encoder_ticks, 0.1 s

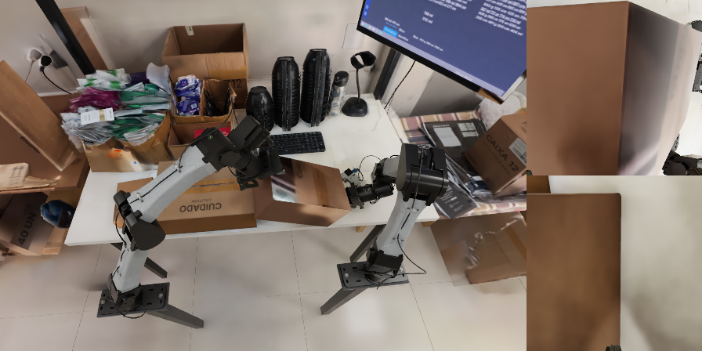R joints -19 114 52 -55 -58 -32, 256 -318 28, 5 88 -47, -1 -47 -88, 0. L joints -58 125 139 -74 9 -66, 250 -75 247, 13 -51 -85, 5 -85 52, 92. Camera -179 -32 907, 55 -3 -83, -10 -99 -3
1830,3350,2642,1422,1387,1679,0,1386,3475,3634,1211,2154,1301,92

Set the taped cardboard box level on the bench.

1831,3347,2628,1432,1373,1676,0,1385,3491,3614,1217,2139,1301,92
